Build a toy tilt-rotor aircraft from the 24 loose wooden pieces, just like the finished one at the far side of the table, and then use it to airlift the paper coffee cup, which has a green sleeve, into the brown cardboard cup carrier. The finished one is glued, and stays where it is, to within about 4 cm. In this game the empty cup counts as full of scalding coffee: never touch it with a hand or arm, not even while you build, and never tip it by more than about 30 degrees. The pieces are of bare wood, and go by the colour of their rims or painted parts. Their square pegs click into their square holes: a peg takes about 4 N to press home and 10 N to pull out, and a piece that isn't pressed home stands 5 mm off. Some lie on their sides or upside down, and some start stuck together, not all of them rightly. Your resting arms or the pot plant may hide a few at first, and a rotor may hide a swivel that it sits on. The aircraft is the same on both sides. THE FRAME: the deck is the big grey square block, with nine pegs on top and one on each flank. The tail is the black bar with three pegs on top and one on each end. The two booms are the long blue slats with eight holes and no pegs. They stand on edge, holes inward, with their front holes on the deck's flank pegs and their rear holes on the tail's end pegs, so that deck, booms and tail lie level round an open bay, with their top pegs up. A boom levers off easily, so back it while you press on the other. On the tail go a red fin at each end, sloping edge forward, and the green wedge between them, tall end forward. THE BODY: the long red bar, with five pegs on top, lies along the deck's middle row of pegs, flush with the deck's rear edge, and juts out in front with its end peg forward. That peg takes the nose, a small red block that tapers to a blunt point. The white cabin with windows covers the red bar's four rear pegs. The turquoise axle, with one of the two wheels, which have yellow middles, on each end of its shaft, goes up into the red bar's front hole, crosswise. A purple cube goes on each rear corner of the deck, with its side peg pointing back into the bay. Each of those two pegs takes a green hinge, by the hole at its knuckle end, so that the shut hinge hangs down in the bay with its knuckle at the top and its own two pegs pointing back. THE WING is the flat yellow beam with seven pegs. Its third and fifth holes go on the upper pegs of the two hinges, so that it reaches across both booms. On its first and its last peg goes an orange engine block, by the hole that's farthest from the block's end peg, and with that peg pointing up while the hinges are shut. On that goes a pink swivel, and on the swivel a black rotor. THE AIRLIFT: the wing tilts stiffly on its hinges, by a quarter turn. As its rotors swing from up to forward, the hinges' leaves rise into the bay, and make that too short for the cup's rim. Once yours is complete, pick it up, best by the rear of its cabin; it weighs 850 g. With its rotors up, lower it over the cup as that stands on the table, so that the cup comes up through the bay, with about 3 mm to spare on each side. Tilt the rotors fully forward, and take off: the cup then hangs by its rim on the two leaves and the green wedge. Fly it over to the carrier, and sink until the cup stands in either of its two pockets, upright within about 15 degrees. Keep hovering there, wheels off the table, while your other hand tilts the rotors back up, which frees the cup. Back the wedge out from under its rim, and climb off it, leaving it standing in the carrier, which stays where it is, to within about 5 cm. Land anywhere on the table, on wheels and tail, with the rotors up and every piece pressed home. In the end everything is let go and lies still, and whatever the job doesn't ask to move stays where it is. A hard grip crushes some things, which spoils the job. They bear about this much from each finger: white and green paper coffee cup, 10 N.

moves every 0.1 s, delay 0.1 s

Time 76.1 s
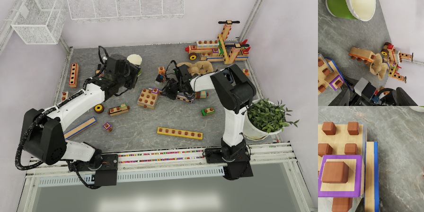C562 R501708381432570522531500595022 L474662382539556573534418546057

R501500500500500499513
R502501499
R503501498
R503502498
R503502498
R503501498
R503501498
R502501497
R502501498
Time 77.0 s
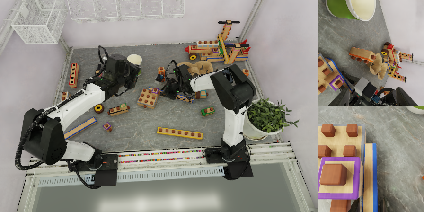C562 R501708381432570522531500595029 L474662382539556573534418546057

R502500499
hold
hold
R499498501
R499497502
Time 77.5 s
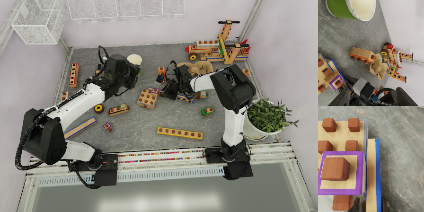C562 R501709380433571521531501595029 L474662382539556573534418545057

R499497503
R500497503
R499497502
R499497502
R499497502
R500497503
R500498502
R500498501
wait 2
R507492498
R514486496
R526474491500501500500
